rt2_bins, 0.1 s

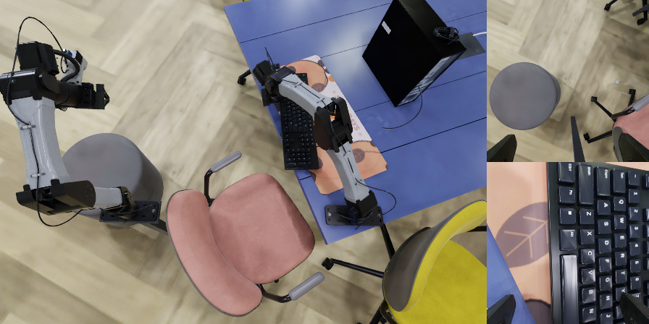R 475 -156 35, 42 -28 -86, 1 -95 32, 92. L 271 445 303, 47 0 -88, -1 -100 0, 92. Camera -182 -13 978, 36 1 -93, 2 -100 0

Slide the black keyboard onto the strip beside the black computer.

0 128 124 128 128 128 128 0 128 128 128 128 128 128 0
